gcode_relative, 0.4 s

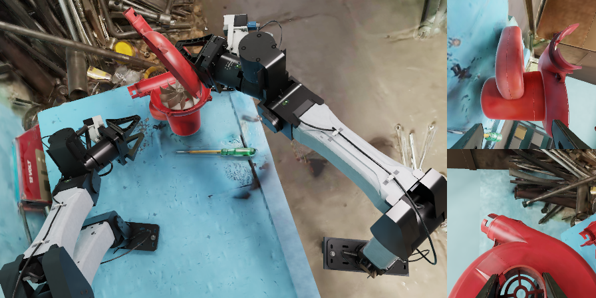R 369 140 331, 42 89 -18, -5 -17 -98, 41. L 274 290 110, 75 -53 -39, 43 -4 90, 63. Camera 46 12 881, 24 6 -97, 8 -100 -4

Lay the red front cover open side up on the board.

T1 G91 G1 X0.0 Y0.0 Z0.0 A0.0 B0.0 C0.0 S0.0
T2 G91 G1 X-15.8 Y-13.5 Z90.5 A10.6 B-10.9 C-1.8 S63.9
